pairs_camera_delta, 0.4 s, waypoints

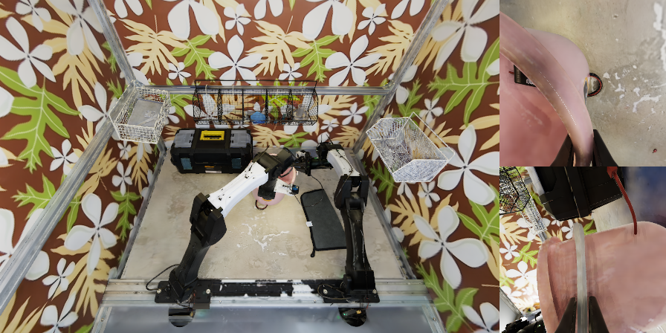R 196 -5 970, -99 9 9, 13 83 54, 9. L 73 105 847, 4 44 90, -20 88 -42, 16. Camera 894, 0 -63 -78

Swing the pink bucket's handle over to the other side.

R: position x=-2 y=-35 z=-34 rotation rx=+28.9 ry=-0.2 rz=-2.2 grip=-3 | L: position x=+0 y=-1 z=+0 rotation rx=+0.3 ry=-0.2 rz=-0.3 grip=-16
